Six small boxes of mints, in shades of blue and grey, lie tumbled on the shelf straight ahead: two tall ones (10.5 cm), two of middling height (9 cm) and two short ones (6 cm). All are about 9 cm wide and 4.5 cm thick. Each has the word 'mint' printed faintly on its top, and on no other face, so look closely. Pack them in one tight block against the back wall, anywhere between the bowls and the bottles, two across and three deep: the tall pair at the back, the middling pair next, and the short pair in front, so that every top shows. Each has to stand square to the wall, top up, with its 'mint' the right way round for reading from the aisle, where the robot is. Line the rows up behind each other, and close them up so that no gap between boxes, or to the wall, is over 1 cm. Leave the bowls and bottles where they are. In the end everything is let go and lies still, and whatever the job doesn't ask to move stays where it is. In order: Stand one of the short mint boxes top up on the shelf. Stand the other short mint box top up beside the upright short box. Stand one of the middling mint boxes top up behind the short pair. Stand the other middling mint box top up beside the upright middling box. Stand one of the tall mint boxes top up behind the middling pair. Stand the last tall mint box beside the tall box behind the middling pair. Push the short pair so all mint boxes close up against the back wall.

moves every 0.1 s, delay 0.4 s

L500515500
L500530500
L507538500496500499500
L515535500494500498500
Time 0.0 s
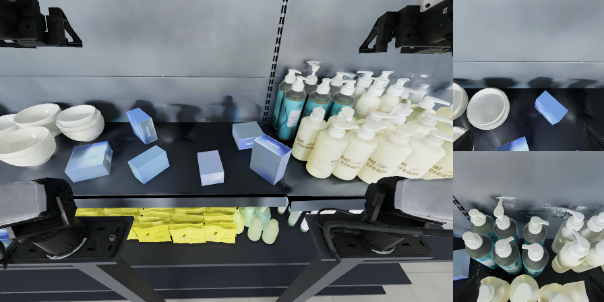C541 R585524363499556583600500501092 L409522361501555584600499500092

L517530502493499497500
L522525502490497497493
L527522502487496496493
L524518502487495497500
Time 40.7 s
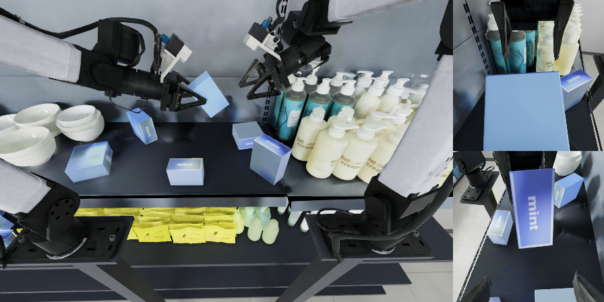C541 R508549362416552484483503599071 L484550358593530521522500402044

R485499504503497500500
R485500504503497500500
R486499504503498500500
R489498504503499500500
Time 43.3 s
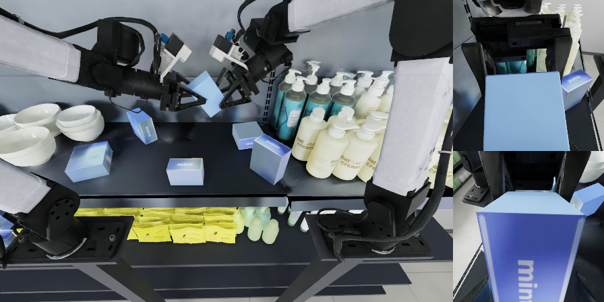C541 R490554361420554473470502595072 L484550358593531521522500403044

R504506494498500498483
R504505494
R504505495
R504504495
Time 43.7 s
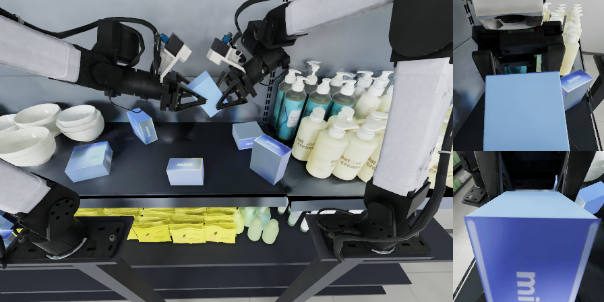C541 R490555360420554473470504595040 L484550358593531522523500403044

R504504496499500498506 L501499500501500500528
R503503497 L501499500501500500528
L501500500500500500516
R497491502502499503500 L500504500
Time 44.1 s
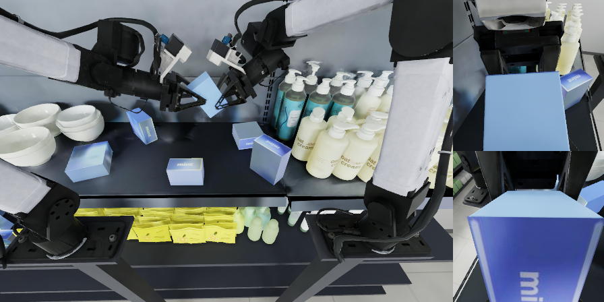C541 R490556360420553472470505595039 L484550358593531521523499403044

R497489501502499504500 L500504500
R497490501502499504500 L500504500
R497490501501499504500 L490498499500499500500
R497490501501500504500 L479493499501498500500
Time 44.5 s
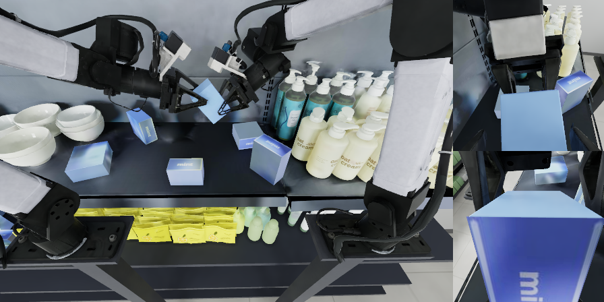C541 R492559359423557472471508595039 L484549358593530522522500403071

R497491501501500503500 L469485496
R498492502 L467479492505501499500
R499493501 L465480490505502499500
R499495501 L463483489504503500500
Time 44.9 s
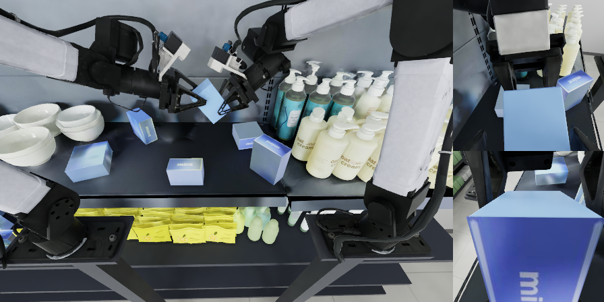C541 R491559358422556471471508595039 L482549358592531523524500403071

R500497501 L474488490504504499500
R504498499502502495500 L475491493504499500500
R508499497504504490500 L471496493499493502500
R511506489505505483500 L465496495496487504500
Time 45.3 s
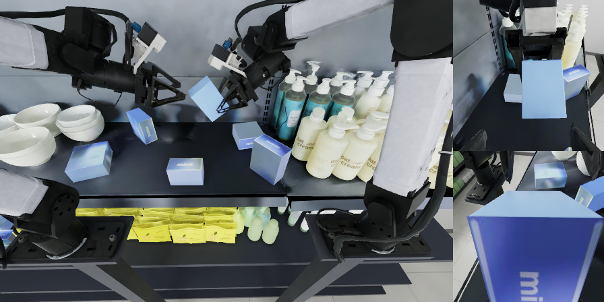C541 R491557359421555472470506595039 L468545357590534526529495405071

R512514482505506478500 L465494500496484505500
R515525476503507474500 L464495502496481506500
R519534473501508472500 L463497501494480506500
R523539474500509470500 L463499500492479506500
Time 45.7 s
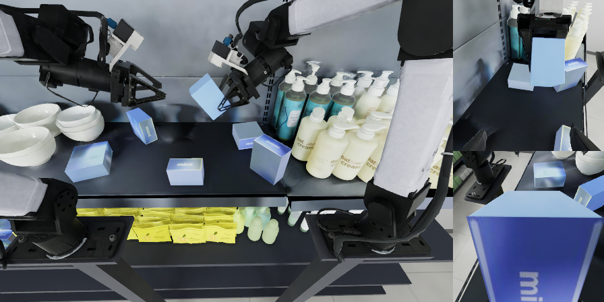C541 R492555357423559475472504596039 L458544354587537532537492407071

R525539475501509469500 L462500500491478506500
R527537477502509470500 L462501499491478506500
R529536478503509470500 L462501498491478506500
R530535477504509470500 L462501496491478506500
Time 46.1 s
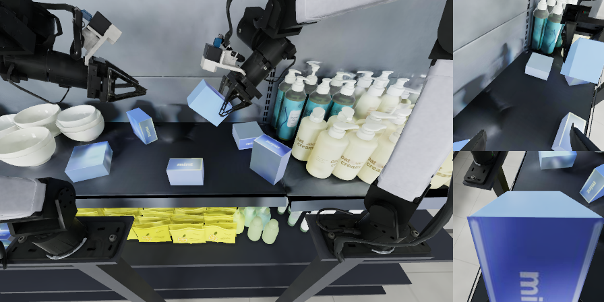C541 R494557348437575480476505597039 L446542354577544547556490418071

R530535476505509470500 L462501495491477506500
R529536474505509470500 L462501494491477505500
R528537474506509469500 L461501492490477505500
R524541487508510470500 L461502491490477505500
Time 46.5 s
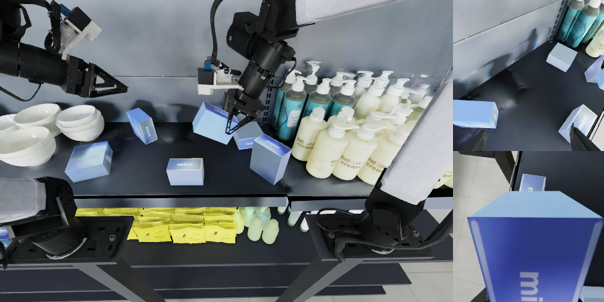C541 R498563340454587484481508598039 L435542354563552557572488432071

R520544501510512471500 L461501490490477505500
R517549514509512475500 L464501489491478505500
R516552518507510479500 L469501490492481504500
R514545518506507484500 L475502490493484503500
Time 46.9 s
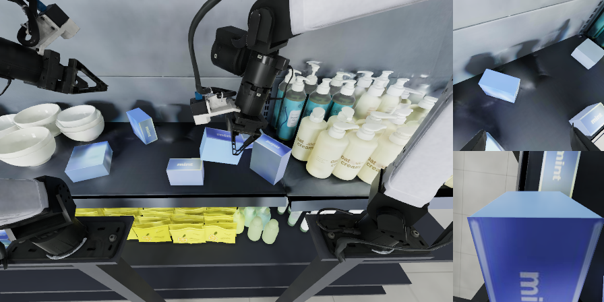C541 R502570329475596488486509599039 L423541352545561565587488452071

R515538512504504486500 L481503492495488502500
R516530508503503488500 L484502493495490501500
R517525505502502489500 L486502493496491501500
R517522504502502490500 L486501494496491501500
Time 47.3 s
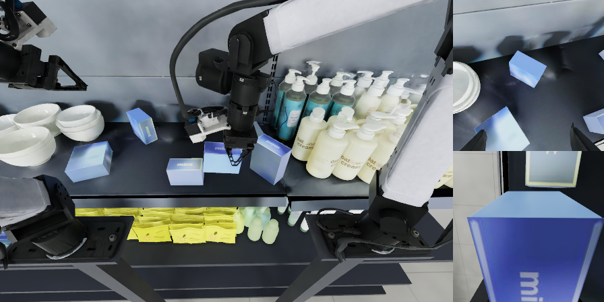C541 R502579331490599496496504600039 L412541349527568568596490472071

R516522503502502490500 L488502494496492500500
R516521503501502490500 L489502494496492500500
R516521503501501490500 L490502494496493500500
R514517502501501492500 L490502494496493500500
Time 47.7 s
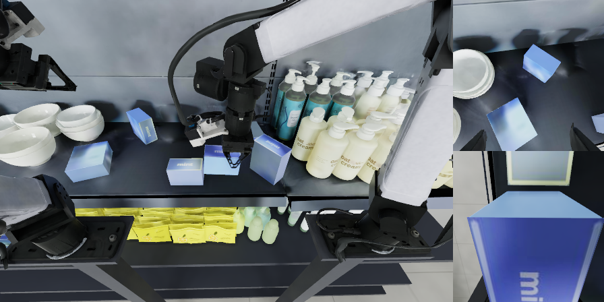C541 R502582333492600498498502600039 L407541347517571568598492483071

R509510502501500495500 L491502495497494500500
R504504502 L494503496497495499500
R501501502 L497503497497497498500
R500501500 L498503498498497498500
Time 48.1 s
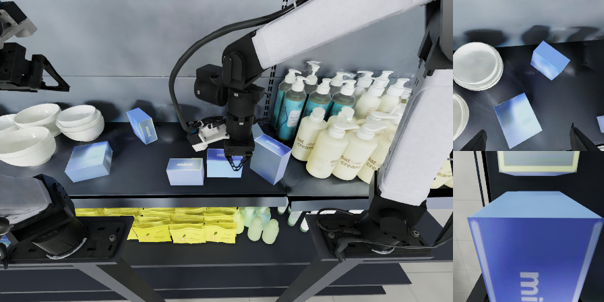C541 R506586333499600498499502600039 L404540346512573567599494489071

L498503499498498498500
L498504499498498498500
L499503499
L500502499
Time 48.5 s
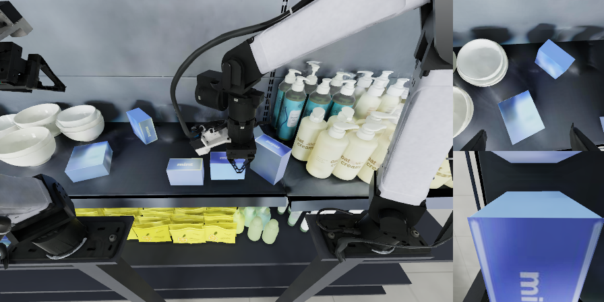C541 R506587333500600499499501600039 L403540345510574567599494491071

hold
hold
hold
R496504500500501500500
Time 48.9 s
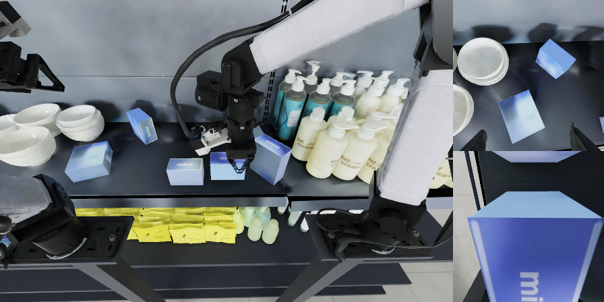C541 R506587333500600499499501600039 L402540345510574567600493493071

R493508500
R493507500
R493506500
R491504499
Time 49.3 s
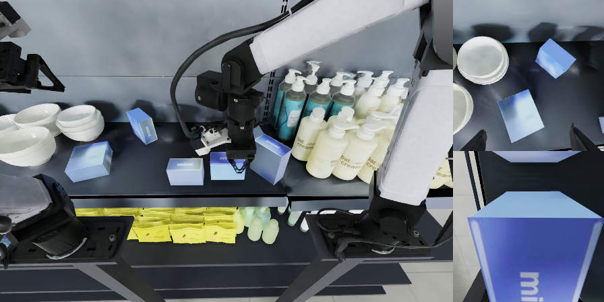C541 R506587333500600499499501600039 L402540345510574567600493493071

R490504499501501500500
R490502499
R489501501
R487501502
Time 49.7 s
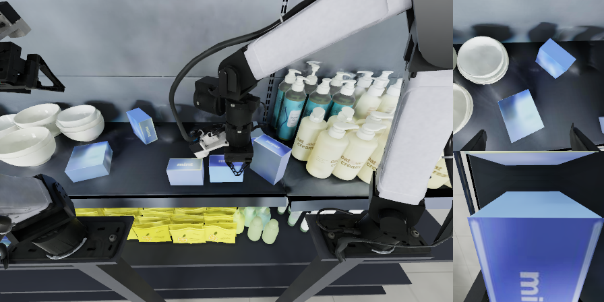C541 R505591334501600499500501600039 L402540345510574566600493493071

R487501502
R489500501
R491500501
R491500501
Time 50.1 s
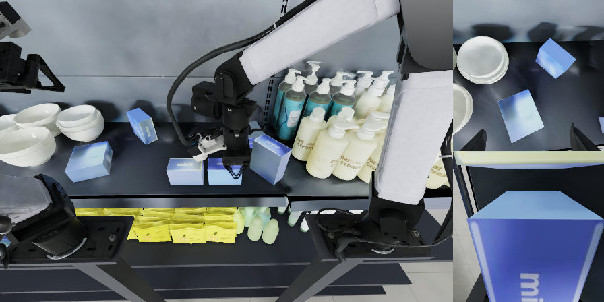C541 R504592333503600498500502600039 L402540345510574566600493493071

R491500501
R491500501
R493500500
R494500500
R495500500
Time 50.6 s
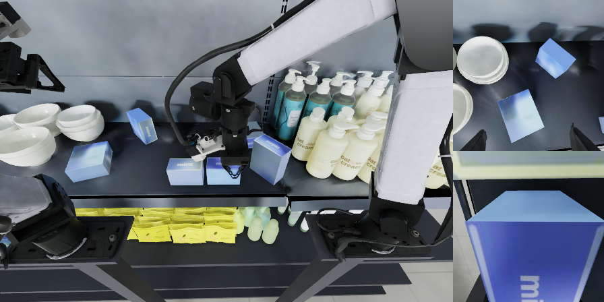C541 R504592333502600499500501600039 L402540345510574566600493493071

R496500499
R496500499
R498500499
R498500499
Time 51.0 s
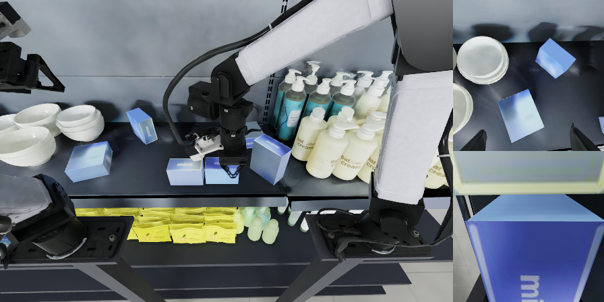C541 R503592334502600500500500600039 L402540345510574566600493493071

R498500499
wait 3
R499500499499500501533
R499500499499500501533
R501499499499500500517
R502497500
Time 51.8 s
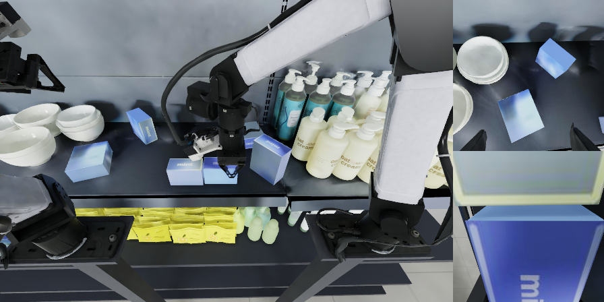C541 R502592334502600500500500600039 L402540345510574566600493493071

R502497500
R502497500
R499482502501500502500
R496467504502500504500
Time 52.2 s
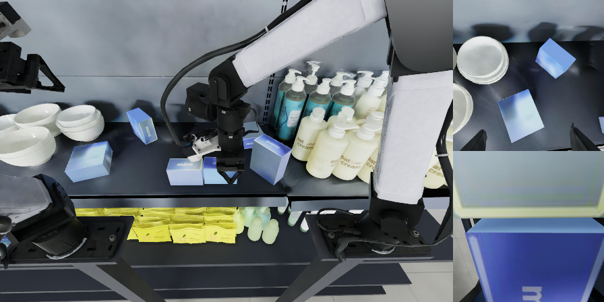C541 R501593334501600499500501600071 L402540345510574566600493493071

R494454505503500505500
R495445505503500505500
R500454511503508502521
R504467519503516499521
R507481523504522498510
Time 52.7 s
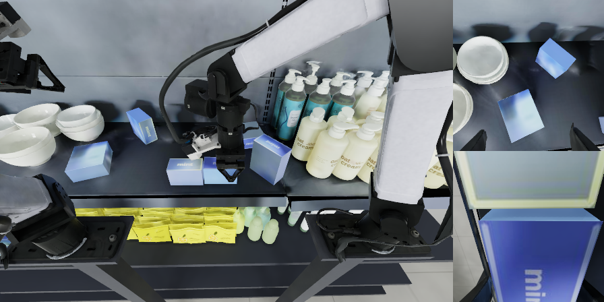C541 R501588334502600499500501600071 L402540345510574566600493493071

R509491528504526497500
R511499529504527495500
R512502530504528494500
R512501531505529494500
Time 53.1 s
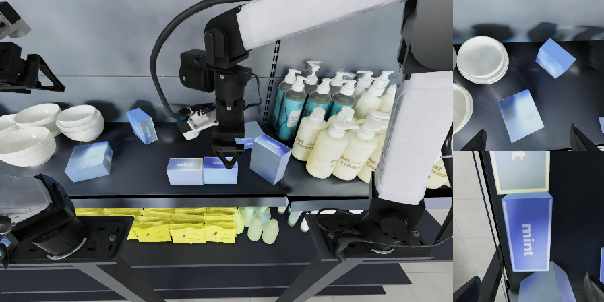C541 R500576335501600499508501600091 L402540345510574566600493493071

R512500531505529494500
R513500532506529495500
R513502532506529495500
R514502531505529494500
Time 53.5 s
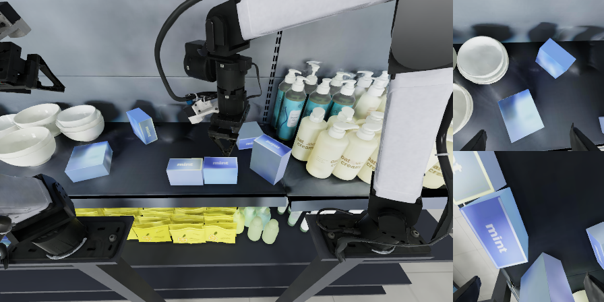C541 R502574344505600501536498593091 L402540345510574566600493493071

R514503530505529494500
R515505529506529494500
R516505528506529494500
R517505529506529494500
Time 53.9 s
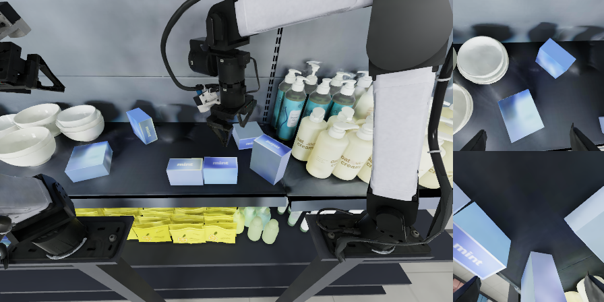C541 R505574352509600502561493579091 L402540345510574566600493493071

R517505531506529494500
R518505533506528495500
R517505532506525496500
R516504528506521496500
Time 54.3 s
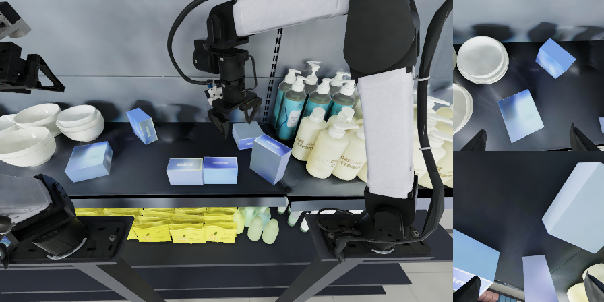C541 R507575359513599502580488559091 L402540345510574566600493493071

R515506522505516496500
R514509517504512496500
R513510515503509496500
R513510514503507496500
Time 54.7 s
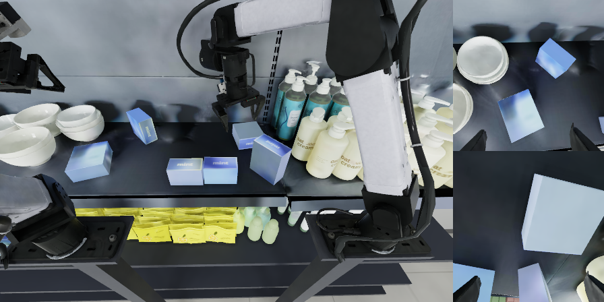C541 R510576368515599502592485537091 L402540345510574566600493493071

R512510514503506496500
R512510514503506496500
R512511513502506496500
R511511513502505496500
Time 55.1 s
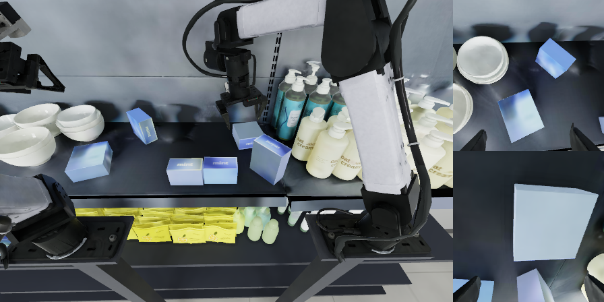C541 R512578370517599502594484528091 L402540345510574566600493493071

R510508511503504497500
R508505510503503497500
R509504507502502497500
R510504506502502496500
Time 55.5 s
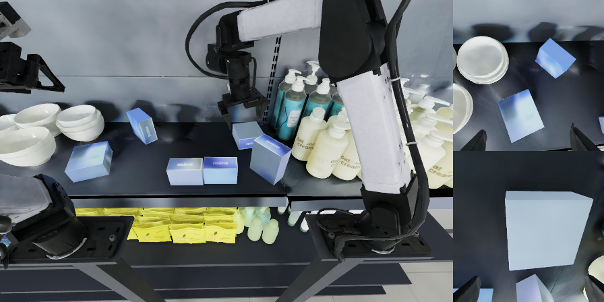C541 R514580372518598501596482523091 L402540345510574566600493493071

R510504506502502496500
R510504506502502496500
R508504505501501497500
R506504503
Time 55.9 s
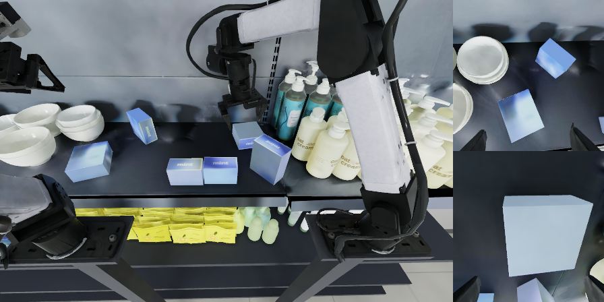C541 R513580373517598502596483522091 L402540345510574566600493493071

R503504501
R502504499
R501503499
R501501499
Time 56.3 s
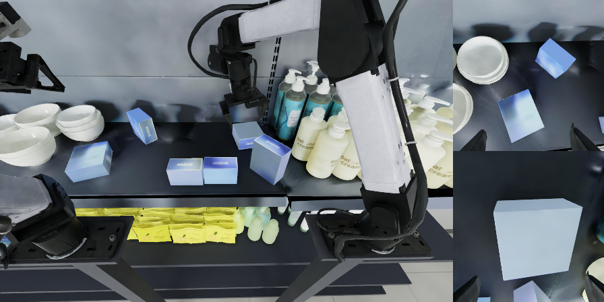C541 R515580375519598504596480520091 L402540345510574566600493493071

hold
hold
R504509498499501500500
R507518497498501499500
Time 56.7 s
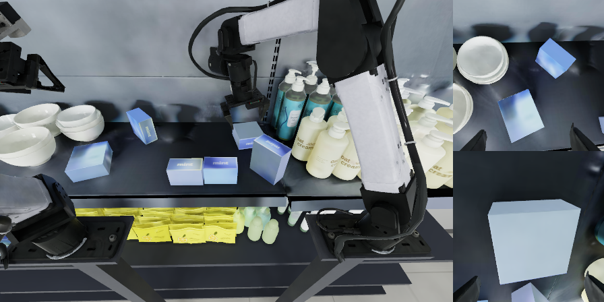C541 R516581375520598504596479520091 L402540345510574566600493493071

R507520496
R503517498
R505508501500501501500
R509501503
R512496504501501502500
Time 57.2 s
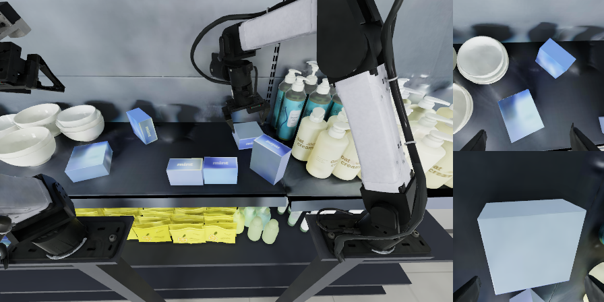C541 R518586374521598502596479520091 L402540345510574566600493493071

R511493504501500503500
R508491503501500506500
R506489503501499510500
R504490502500499513500
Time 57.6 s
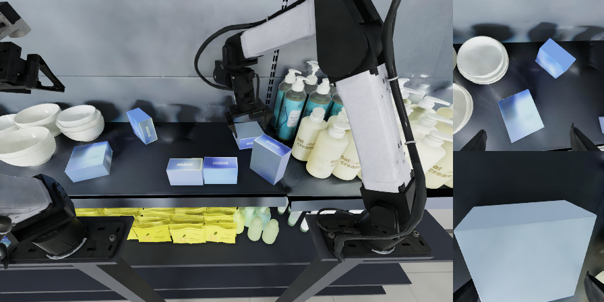C541 R520590375522598501596479518091 L402540345510574566600493493071

R502490501500499514500
R499492500499499514500
R497493499499498514500
R495493494500498511500
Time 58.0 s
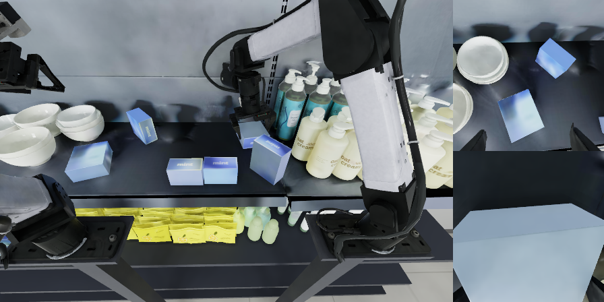C541 R523593375516599500597484518091 L402540345510574566600493493071

R494492490501498508500
R492489489502497506500
R491486493503498506500
R491486495503498506500
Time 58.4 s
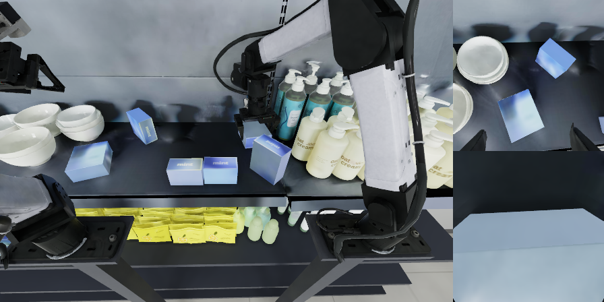C541 R525596375506600497598495517091 L402540345510574566600493493071

R489487495503498505500
R488488493502497505500
R487489493502497505500
R487488495503497506500
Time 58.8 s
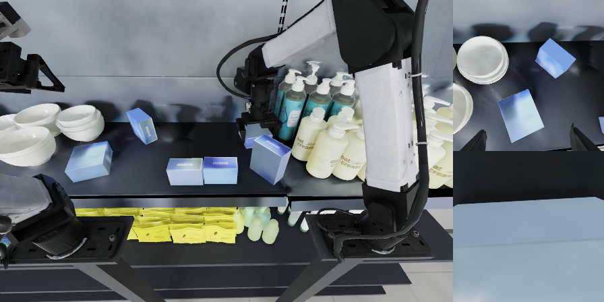C541 R526598373505600497598496517091 L402540345510574566600493493071

R488487495503498505500
R488487495502498505500
R488487496502498505500
R488487496502498505500
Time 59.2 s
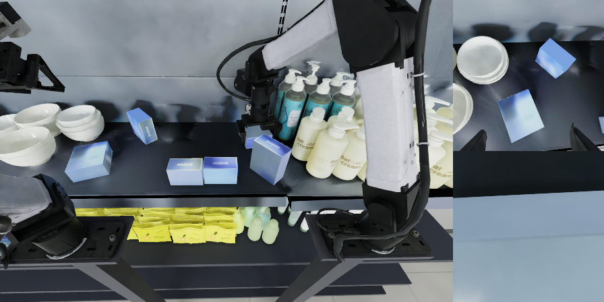C541 R525599372505600497598496518091 L402540345510574566600493493071

R488487496501498505500
R489487498501498504500
R493489500501499503500
R496492501
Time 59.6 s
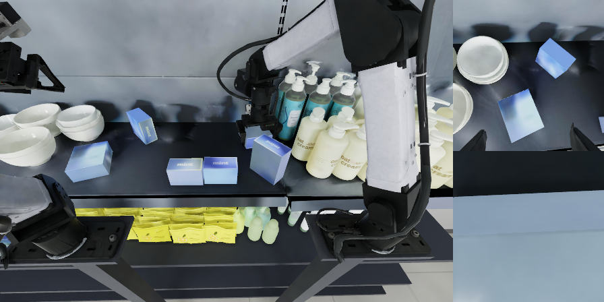C541 R525598371504600498598497519091 L402540345510574566600493493071

R498495502
R499497502
R499497503
R499498503
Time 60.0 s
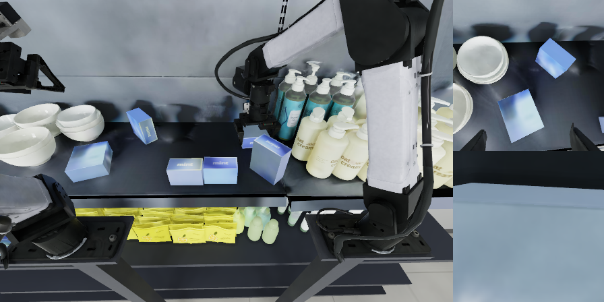C541 R523596370501600498598500520091 L402540345510574566600493493071

R498498503
R499499502
R499499502
hold
hold
